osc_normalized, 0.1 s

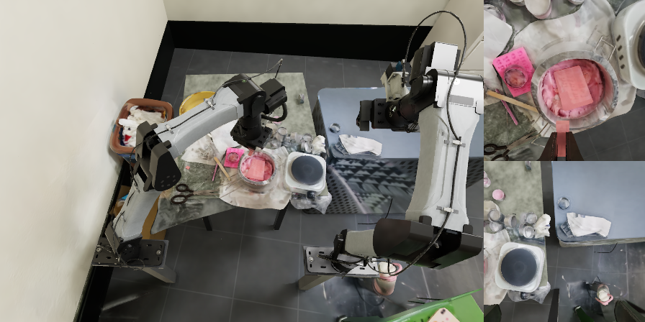R 273 -348 306, 48 0 -88, 1 -100 0, 92. L 288 -43 152, 8 -8 -99, -45 -89 4, 9. Camera -166 -30 821, 52 2 -86, 4 -100 0

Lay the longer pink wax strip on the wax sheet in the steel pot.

[0.000, 0.000, 0.000, 0.000, 0.000, 0.000, -1.00, -0.013, 0.011, -0.105, 0.047, 0.034, 0.006, 0.90]
